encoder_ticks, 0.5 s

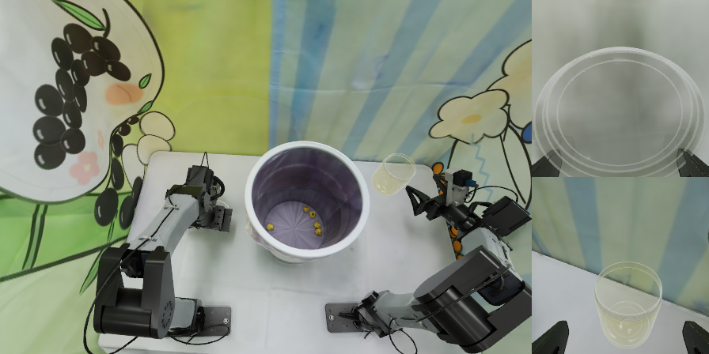R joints -54 90 48 -6 -68 -45, 323 -408 158, 90 34 -28, 35 -93 -1, 92. L joints -6 90 51 -47 3 2, 265 193 28, 7 -5 -100, -14 -99 4, 90. Camera 13 38 820, 46 -2 -89, -2 -100 0
1434,3073,2600,1977,1273,1533,92,1984,3073,2629,1519,2079,2066,90

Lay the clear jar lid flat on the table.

1434,3073,2600,1977,1273,1533,92,1987,3079,2599,1544,2054,2052,88
